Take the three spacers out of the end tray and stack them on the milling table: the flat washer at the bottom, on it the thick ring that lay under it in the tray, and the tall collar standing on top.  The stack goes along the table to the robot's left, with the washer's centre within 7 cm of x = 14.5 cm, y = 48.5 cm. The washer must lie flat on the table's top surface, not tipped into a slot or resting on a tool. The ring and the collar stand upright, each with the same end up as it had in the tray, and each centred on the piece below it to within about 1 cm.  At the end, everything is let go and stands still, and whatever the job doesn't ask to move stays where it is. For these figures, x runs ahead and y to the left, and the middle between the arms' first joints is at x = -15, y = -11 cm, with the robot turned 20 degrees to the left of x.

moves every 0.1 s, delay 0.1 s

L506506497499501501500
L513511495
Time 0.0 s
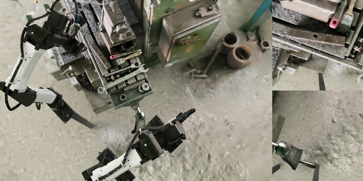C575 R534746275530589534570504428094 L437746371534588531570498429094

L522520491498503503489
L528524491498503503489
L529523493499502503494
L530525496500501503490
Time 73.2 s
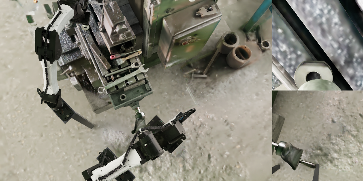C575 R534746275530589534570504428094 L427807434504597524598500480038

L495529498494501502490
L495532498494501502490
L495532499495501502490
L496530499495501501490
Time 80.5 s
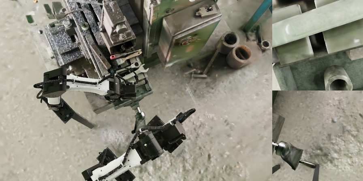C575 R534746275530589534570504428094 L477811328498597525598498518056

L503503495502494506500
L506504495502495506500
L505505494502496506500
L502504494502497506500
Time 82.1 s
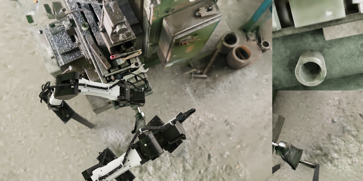C575 R534746275530589534570504428094 L484814324494597525597500523056

L493500501502499504500
L495499502502499503500
L498499503
L499499503
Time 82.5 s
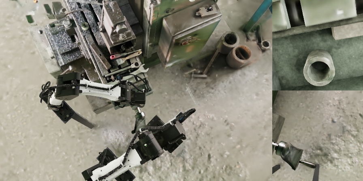C575 R534746275530589534570504428094 L483814324491597525597503524056

L499499503
L500499503
L500499502
hold
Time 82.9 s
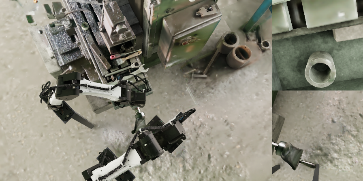C575 R534746275530589534570504428094 L483814325491596526597503524056

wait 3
L500506502
L499511504
L498517507
L498522508
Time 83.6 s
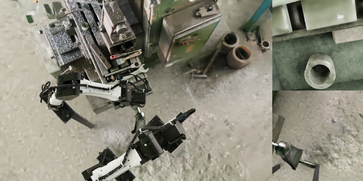C575 R534746275530589534570504428094 L482815325490596526597503524056

L499523507
L502522508
L503519507
L503517506
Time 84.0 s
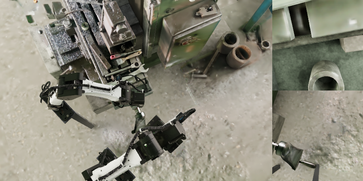C575 R534746275530589534570504428094 L481820326490596526597504525056

L503514505
L502514505
L502515505
L500516505
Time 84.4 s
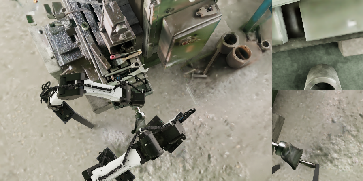C575 R534746275530589534570504428094 L482822326490596526597503525056

L500514505
L500511505
L501508504
L501508504
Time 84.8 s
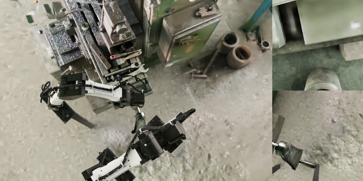C575 R534746275530589534570504428094 L482823326491596526597503525056

L500508504
L500508504
L500507504
L501504502
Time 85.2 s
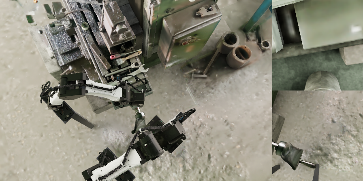C575 R534746275530589534570504428094 L481825327491596526597503524056

L501501501
hold
hold
hold
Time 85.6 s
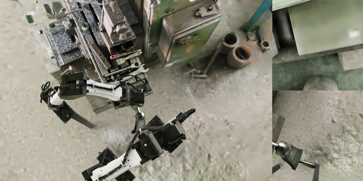C575 R534746275530589534570504428094 L482825327491596526597503523056

hold
L500499500500500500492
L500499500500500500492
L500499500500500500484
L500499500500500500484
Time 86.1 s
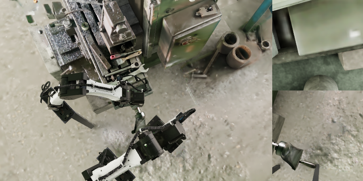C575 R534746275530589534570504428094 L482825327491596526597503523038

L500499500500500500484
L500499500500500500484
L500499500500500500484
L500499500500500500492
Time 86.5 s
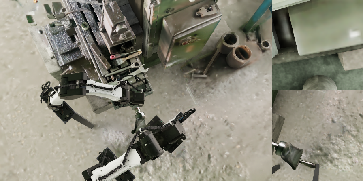C575 R534746275530589534570504428094 L482825327491596526597503523032

L500499500500500500492
L500500500500500500492
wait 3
L501494500500500498490
L502488500500500496490
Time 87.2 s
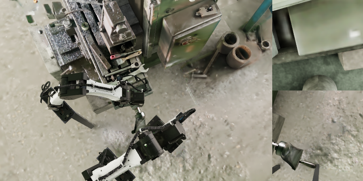C575 R534746275530589534570504428094 L482825327491596526597503523032

L504474500500500491490
L506461500499500486490
L511441500500500480490
L517429499500500475490
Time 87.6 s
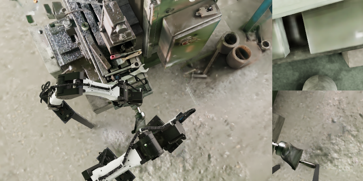C575 R534746275530589534570504428094 L481819328497596526597496523032

L510435504500501478490
L498446510500502484490
L484466519501504494490
L474479524501505502490
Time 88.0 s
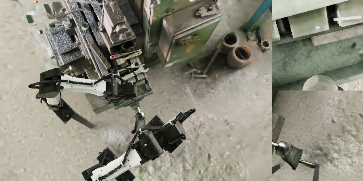C575 R534746275530589534570504428094 L482802331515595527595479523032

L471487523501506506490
L468489523501507507490
L467489523502507507490
L466488525502508507490
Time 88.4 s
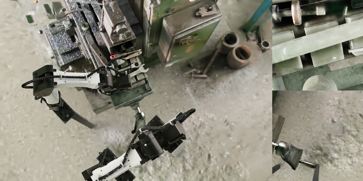C575 R534746275530589534570504428094 L472801340507596528597487520032

L475488519502507505490
L476489521502506504490
L474490524503506504490
L470490530503506505490
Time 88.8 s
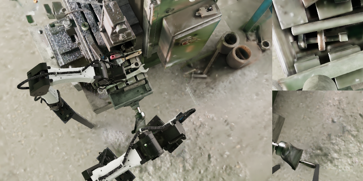C575 R534746275530589534570504428094 L462801349500596528599495516032

L476489524503505504490
L479489524504506503490
L478490526504506502490
L474491532504505502490
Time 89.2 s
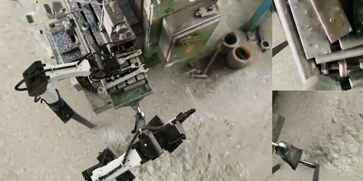C575 R534746275530589534570504428094 L455801356496596529599501514032

L481490528504504500490
L486489529504505499490
L488489532504505498490
L486489538505505497490
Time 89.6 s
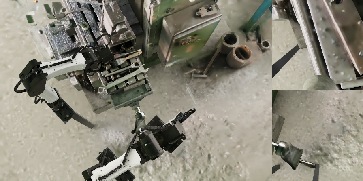C575 R534746275530589534570504428094 L446801365490595528599506513032

L491490532505504496490
L494490532505505495490
L495491535504505494490
L492491541504505494490
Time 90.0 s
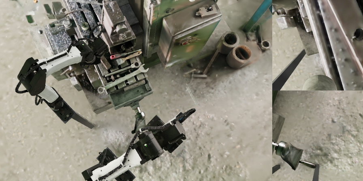C575 R534746275530589534570504428094 L439800375489595529599508513032

L497491535504504493490
L502492536504505493490
L504491540504506492490
L502491547504505492490
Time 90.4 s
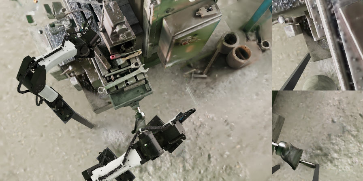C575 R534746275530589534570504428094 L430801385488595528599509513032

L504489542505504492490
L505489542505506492490
L505489544505507492490
L502490551505507492490
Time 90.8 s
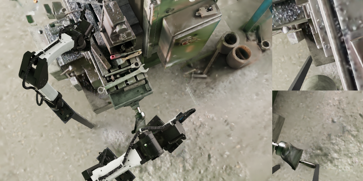C575 R534746275530589534570504428094 L425801395488596527599509512032

L503490544505506492490
L506490544505511492490
L510490542504515492490
L511490544504516492490
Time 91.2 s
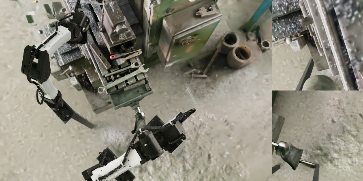C575 R534746275530589534570504428094 L422802404491596526599508507032

L510490538505514492490
L512490532505515493490
L515489529505515492490
L516489530505514492490
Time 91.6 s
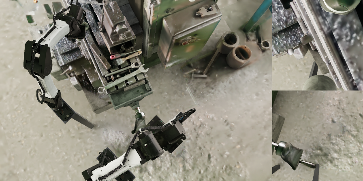C575 R534746275530589534570504428094 L420802411494596526600507496032

L515490527504512493490
L514490524504511493490
L514490520504509493490
L513491518503509493490
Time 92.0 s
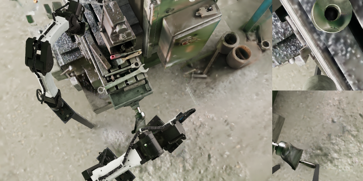C575 R534746275530589534570504428094 L420802416498596526599506487032

L513491518503509493490
L513491518503508493490
L513491515503506494490
L513490512503505494490
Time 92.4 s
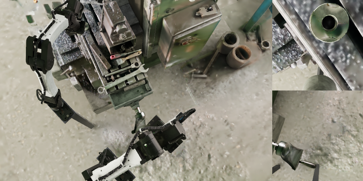C575 R534746275530589534570504428094 L420803419499597526598506481032

L513490510503504494490
L513491510503503493490
L513491510503502493490
L513491510503502493490
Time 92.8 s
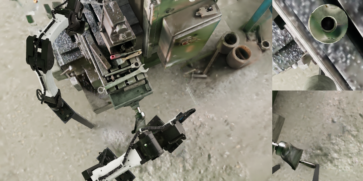C575 R534746275530589534570504428094 L421802419500597526598505480032

L511492509503502494490
L508495506502501496490
L504498504
L502499503
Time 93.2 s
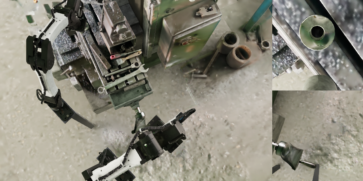C575 R534746275530589534570504428094 L423801420505596527598501478032

L501499503
L501499503
L500499503
L500499503
L500498503
L500499502
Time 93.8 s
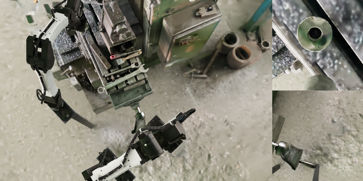C575 R534746275530589534570504428094 L424800421506596527598500478032

L500499502
hold
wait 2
L500501504
L501502509
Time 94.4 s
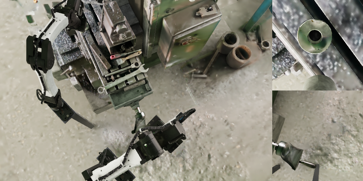C575 R534746275530589534570504428094 L424800422506596528598500478032

L502504517
L503505520
L501505513
L499505509
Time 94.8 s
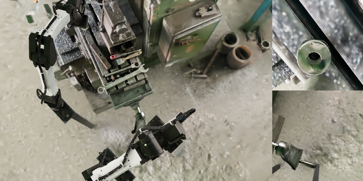C575 R534746275530589534570504428094 L426801429507595530598500478032

L498505507
L499505509
L498508504497500501490
L497510499496501502490
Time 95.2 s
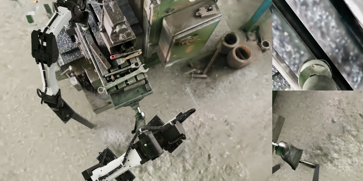C575 R534746275530589534570504428094 L426802434507595531598500479032

L496509496496501502490
L496509496496501501490
L496508496497501501490
L496509496497501501490
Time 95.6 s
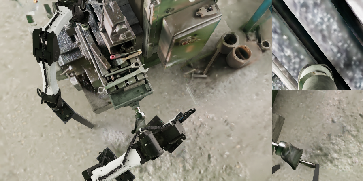C575 R534746275530589534570504428094 L426804435506595530598500479032

L497510496497501501490
L498509496
L498507496
L498505496
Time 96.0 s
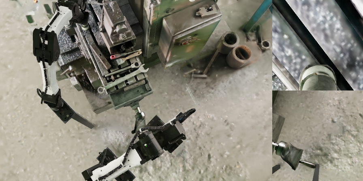C575 R534746275530589534570504428094 L426806434506595529598500479032

L498504496
L498504496
L498504496
L498504496
L499504496
L500504496
